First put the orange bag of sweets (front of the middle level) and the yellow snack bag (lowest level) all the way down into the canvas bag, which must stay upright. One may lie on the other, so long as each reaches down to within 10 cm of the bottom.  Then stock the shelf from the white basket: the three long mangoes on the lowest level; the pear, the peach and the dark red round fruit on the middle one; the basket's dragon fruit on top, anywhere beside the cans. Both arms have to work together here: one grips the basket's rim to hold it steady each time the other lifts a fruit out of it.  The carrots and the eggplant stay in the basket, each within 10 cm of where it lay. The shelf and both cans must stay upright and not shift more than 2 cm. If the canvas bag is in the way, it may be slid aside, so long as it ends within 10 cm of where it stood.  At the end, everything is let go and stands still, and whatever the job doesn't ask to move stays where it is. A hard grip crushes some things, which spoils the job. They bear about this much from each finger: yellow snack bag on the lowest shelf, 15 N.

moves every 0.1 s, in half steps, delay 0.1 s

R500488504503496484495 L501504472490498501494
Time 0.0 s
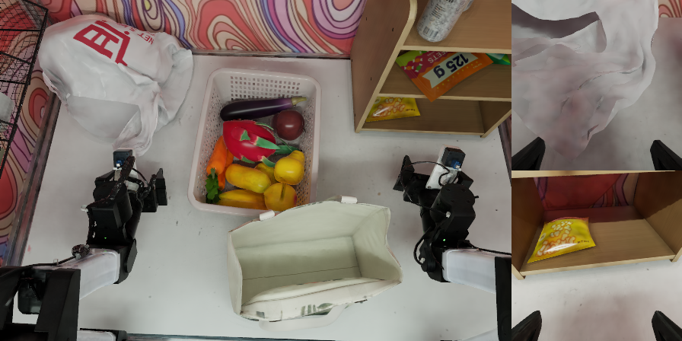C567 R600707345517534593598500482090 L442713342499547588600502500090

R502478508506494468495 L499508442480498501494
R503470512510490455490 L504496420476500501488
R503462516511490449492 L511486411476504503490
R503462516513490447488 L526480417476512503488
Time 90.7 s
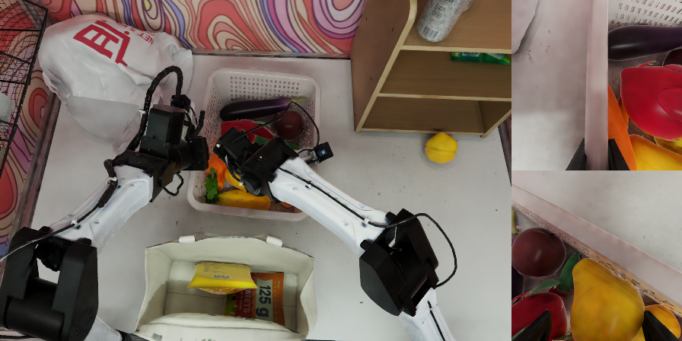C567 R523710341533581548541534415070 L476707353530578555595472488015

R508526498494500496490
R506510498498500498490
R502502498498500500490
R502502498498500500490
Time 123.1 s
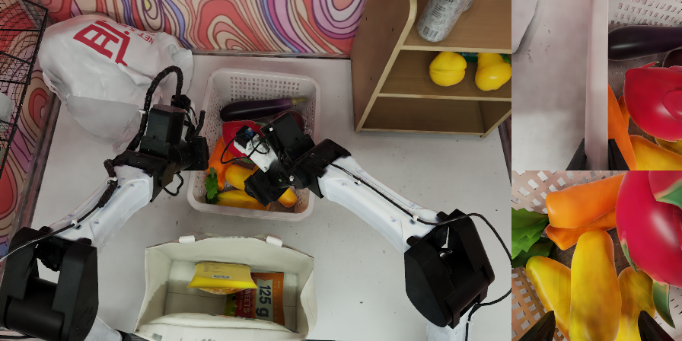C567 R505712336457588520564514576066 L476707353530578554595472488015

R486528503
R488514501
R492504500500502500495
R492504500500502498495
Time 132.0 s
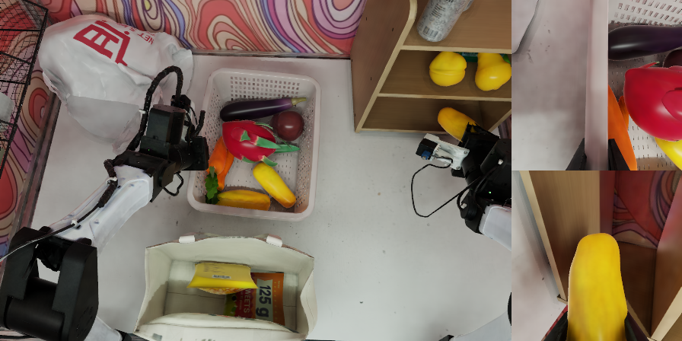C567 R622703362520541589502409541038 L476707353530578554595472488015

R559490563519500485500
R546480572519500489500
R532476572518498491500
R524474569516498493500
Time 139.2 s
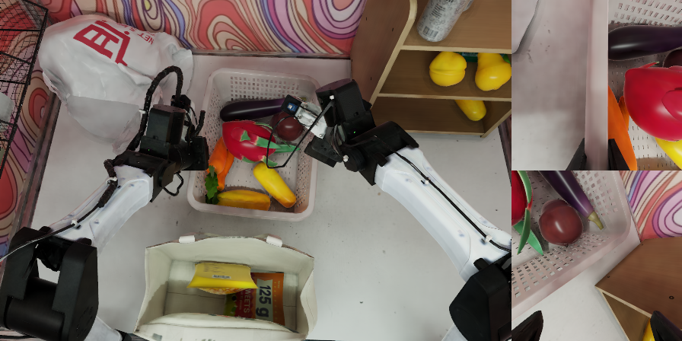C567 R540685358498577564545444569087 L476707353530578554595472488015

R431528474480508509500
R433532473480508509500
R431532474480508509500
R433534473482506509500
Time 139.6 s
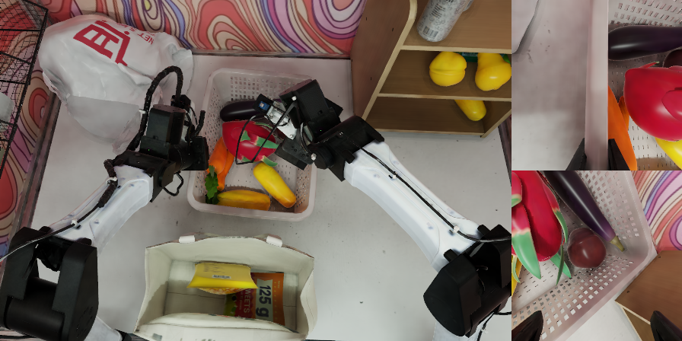C567 R526688356495580560550450571087 L476707353530578554595472488015

R437534475482506509500
R461528476484506505500
R467526480486504503500
R473522481486504503500
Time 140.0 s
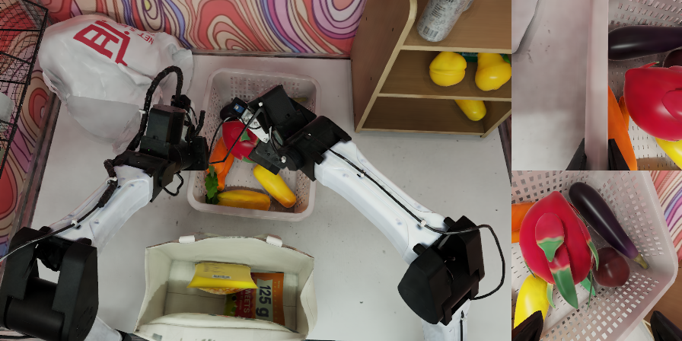C567 R515691355492582556554456572087 L476707353530578554595472488015

R469520484488502503500
R473522481488500503500
R481520481488498501500
R487518485490498499500
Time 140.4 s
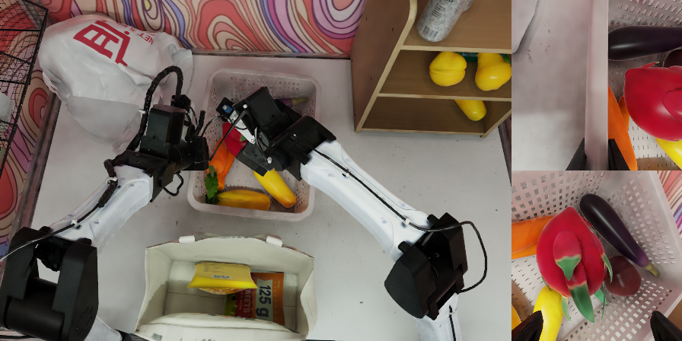C567 R509693354490583555556459572087 L476707353530578554595472488015

R487514489492498498500
R487514489492498498500
R489516487492498498500
R489516487492498498500
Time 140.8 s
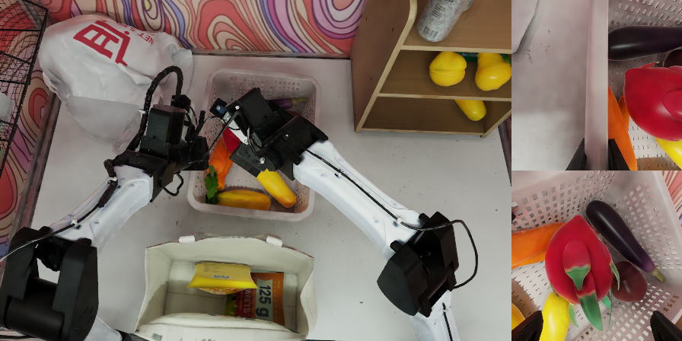C567 R506694354489583555557460572087 L476707353530578554595472488015

R493516486492498498500
R497514488492498498500
R503512488492498496500
R505510488492498496500
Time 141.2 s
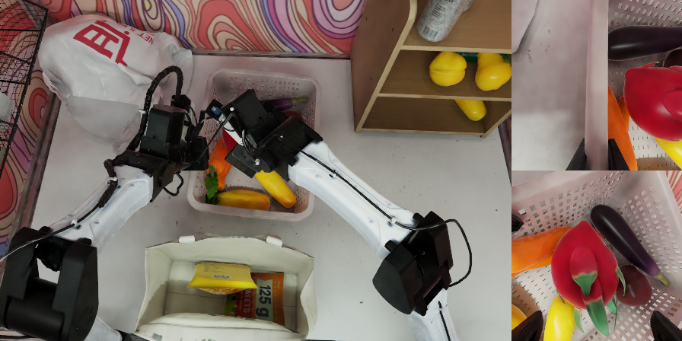C567 R504694354488583554557461572087 L476707353530578554595472488015

R505510490494498496500
R507512488494498496500
R505512490494498496500
R506510492494498496500
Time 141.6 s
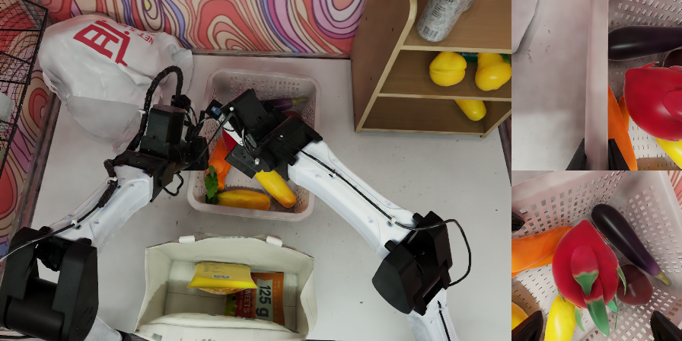C567 R504694354488584553557461573087 L476707353530578554595472488015

R506510494
R504506498
hold
hold
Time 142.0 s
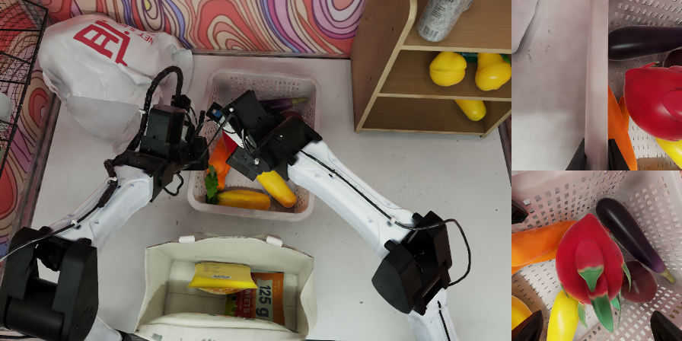C567 R505696352489585551556463574087 L476707353530578554595472488015

hold
R493516518506508506500
R484532535511516511500
R482554539509518512500
R488574537506518508500
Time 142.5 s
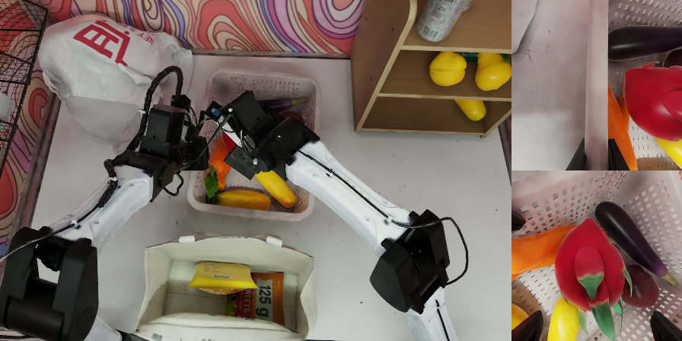C567 R503698354488584553558463572087 L476707353530578554595472488015

R496568532504514504500
R500554532504512502500
R500534534506510504500
R498526534508508504500
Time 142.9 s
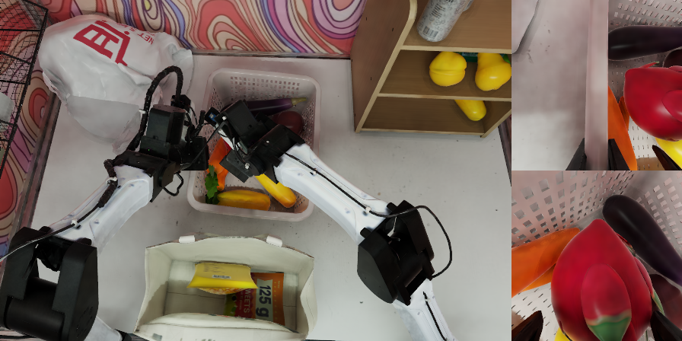C567 R501709357490585552561464571087 L476707353530578554595472488015

R498526536506506504500
R500536534504506504500
R503534524
R505532510
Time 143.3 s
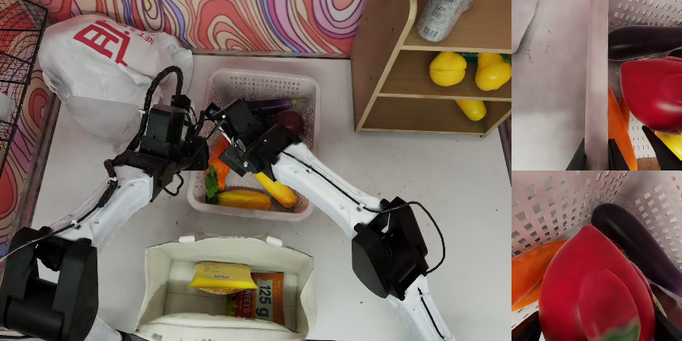C567 R501711362491582556563461567087 L476707353530578554595472488015

R500528500494500500495
R500526498494500500495
R498524498496500500490
R498524498496500500490
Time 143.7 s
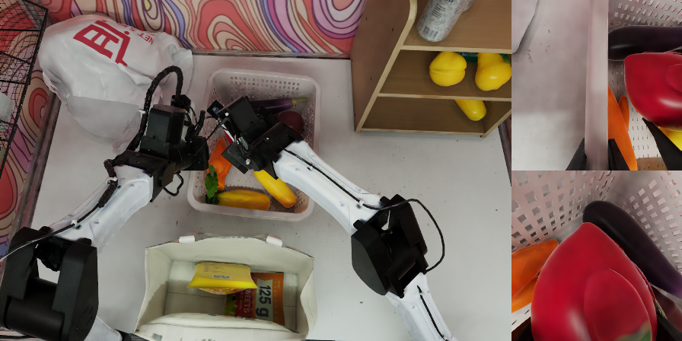C567 R502712363492582557564461566084 L476707353530578554595472488015

R498522498496500500490
R498522498496500500490
R498520498496500500495
R500520496496500500495
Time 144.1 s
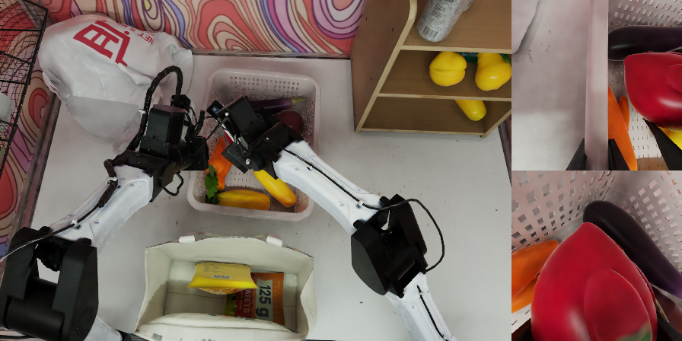C567 R502712363491582557564461566082 L476707353530578555595472488015

R505508490492500496495
R511496481488500495505
R521472473483500489500
R528452462481500487500
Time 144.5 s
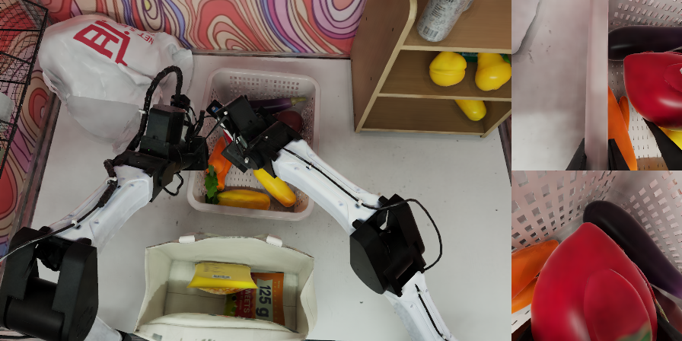C567 R502712363492583556564461567082 L476707353530578555595472488015

R515408479492500494500
R500368502506502506500
R499380512512504507500
R506410506512504505500
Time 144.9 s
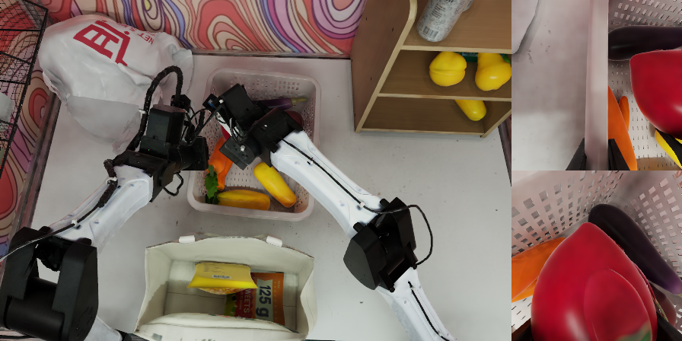C567 R500704362491585551563465570082 L476707353530578555595472488015

R516452495506504498500
R518464495504504496500
R516462499506504498500
R514458501508504500500
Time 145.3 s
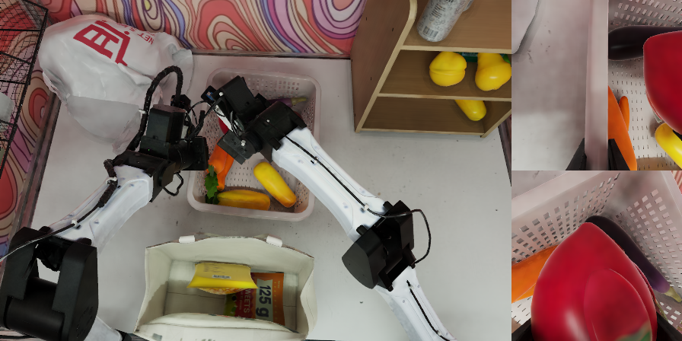C567 R500700362490585551563465569082 L476707353530578555595472488015

R508456504510504501500
R508456506510504501500
R508458506508502502500
R506460504508502504500
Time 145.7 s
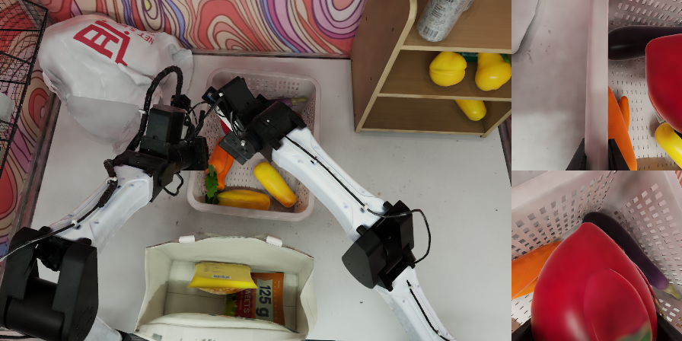C567 R501701362492585552563464569082 L476707353530578555595472488015

R502462502506500504500
R500468502506500504500
R498488502
R498504500
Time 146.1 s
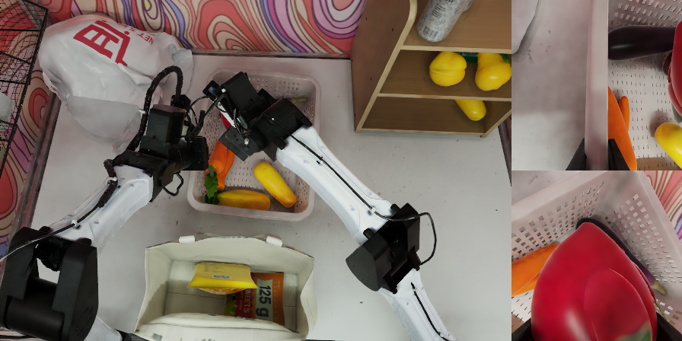C567 R502694362491583555564463567082 L476707353530578555595472488015

R498512500
R498512502
R498510502
R498508502
R496508500
R496508500
R498508500
R500508502
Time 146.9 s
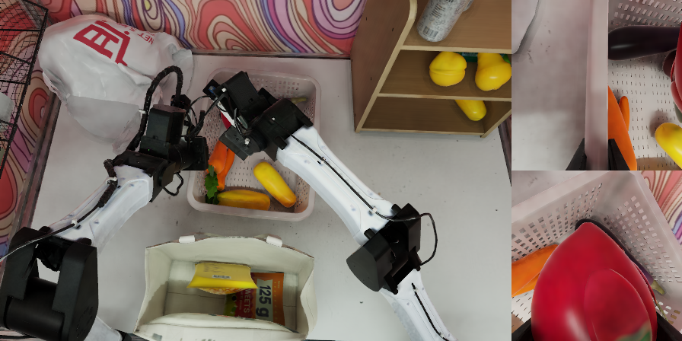C567 R502694363491583555564463567082 L476707353530578555595472488015

R500510500
R498508500
R498506500
R500506500
R500506500
R500506500
R500506500
R500506500
R498506498
R498506498
R500504500
R500504500
R500504500
R510476499505490488500
R522450501513480477500
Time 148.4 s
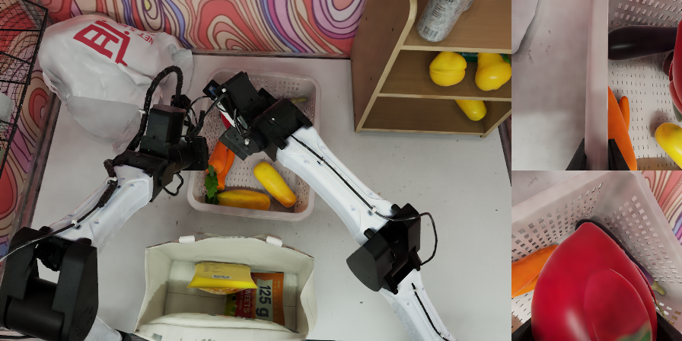C567 R502695363491583555564462567083 L476707353530578555595472488015

R542416500519476473500
R558384499525476475500
R578368492523482477500
R588360493525486483500
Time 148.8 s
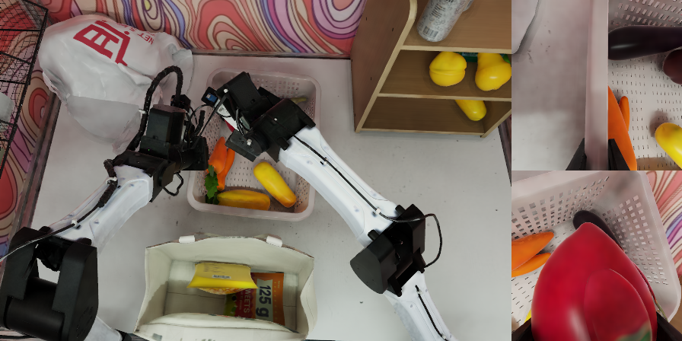C567 R505691362494582557550453573083 L476707353530578555595472488015

R594374499525490485500
R596400497521492483500
R588416497519492483500
R584422496517492483500
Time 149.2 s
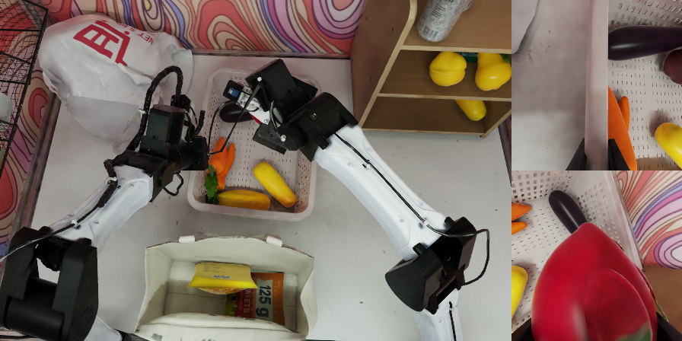C567 R518677360498578562541444572083 L476707353530578555595472488015

R584422494517492483500
R588418493519492485500
R590414493519492485500
R590416493519492485500
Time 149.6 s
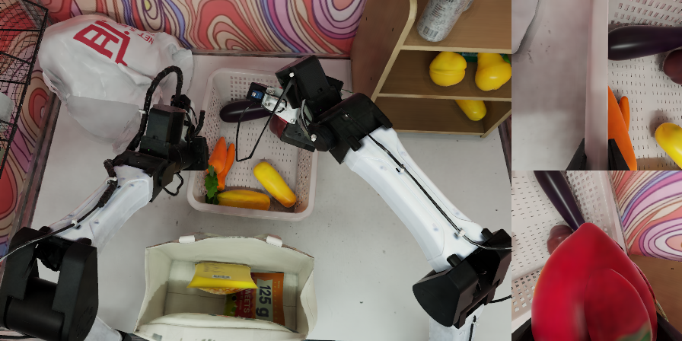C567 R530671359501576565532438572083 L476707353530578555595472488015

R588418493519492485500
R586424490519492485500
R586426490519492483500
R584426490519492485500
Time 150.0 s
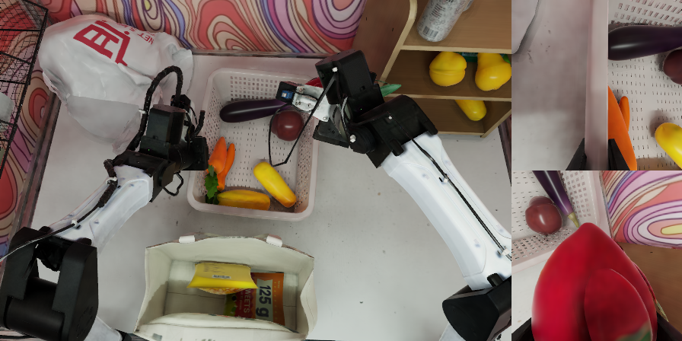C567 R543664358504573569524433570083 L476707353530578555595472488015

R584426492519490485500
R584428492517490485500
R582428492517488485500
R576430490517486485500
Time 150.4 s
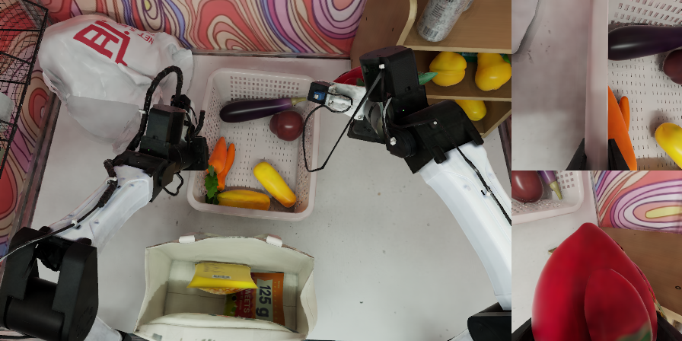C567 R557657357508568572516427567083 L476707353530578555595472488015

R574434490517484485500
R572434490517484485500
R572434492517484487500
R572434494517482487500
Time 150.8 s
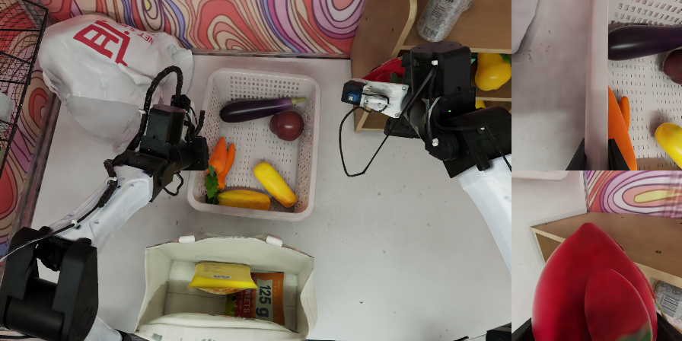C567 R570651356510565576507424564083 L476707353530578555595472488015

R570434496519482487500
R568434498519480485500
R566434501519480485500
R564432505521480485500
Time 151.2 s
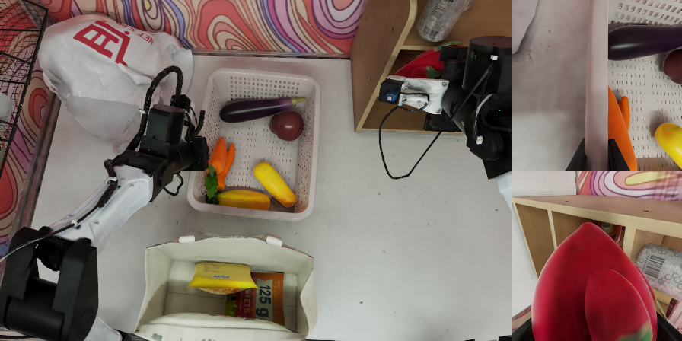C567 R583645357511561579498421561083 L476707353530578555595472488015

R563428509521482485500
R559420513525482485500
R557410521527482487500
R556406531531482486500
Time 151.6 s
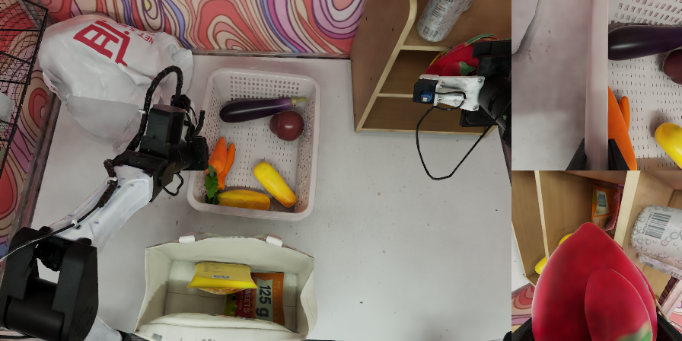C567 R595642358511558581489420559083 L476707353530578555595472488015

R554412545529482484500
R551426553527482485500
R545434562525484485500
R545434560525484485500
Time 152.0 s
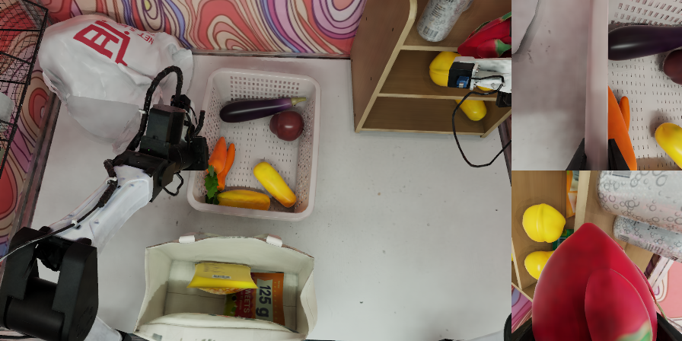C567 R606634365511549586482416550083 L476707353530578555595472488015

R543432562527486485500
R545430562527486485500
R543434564527486485500
R541440566527488485500
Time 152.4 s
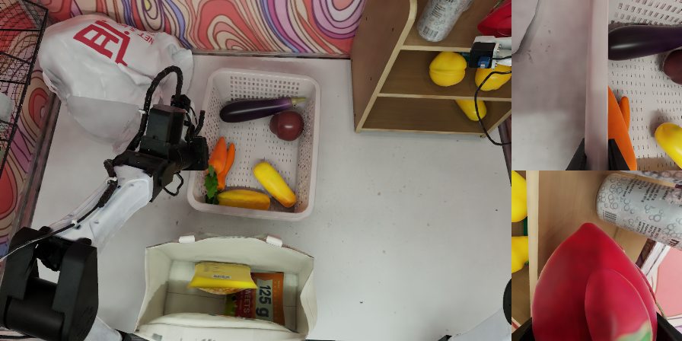C567 R615630375510543590474414544083 L476707353530578555595472488015

R538450566525490487500
R534458566525492487500
R522458547522494491500
R514468539518494493500
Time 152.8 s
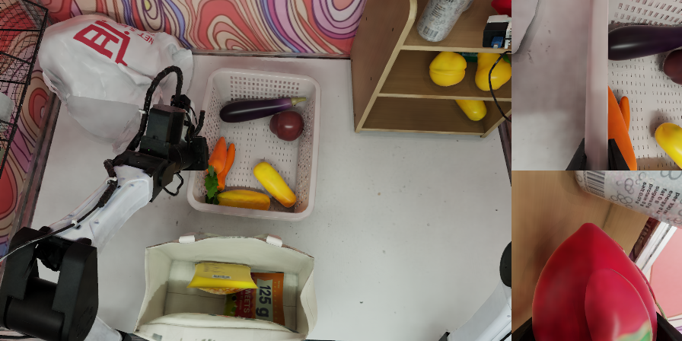C567 R622629386510537593469413538083 L476707353530578555595472488015

R508472534516496495500
R504474530516496495500
R503482528514496497500
R501482524512496497500
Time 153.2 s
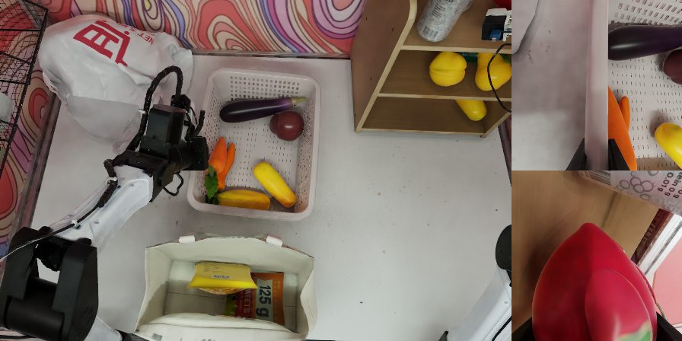C567 R624632392509535593468413537083 L476707353530578555595472488015

R499476520514496497500
R497468514514496497500
R495470512514496497500
R495474516512496497500
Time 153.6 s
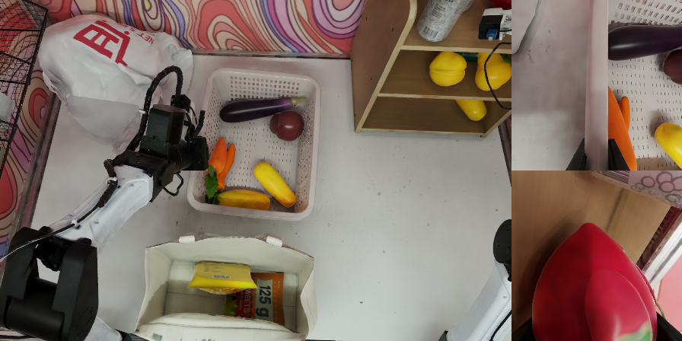C567 R625634394509535593468413536083 L476707353530578555595472488015

R497476518512496497500
R497480518512496497500
R497480510510496497500
R496480508508498498500
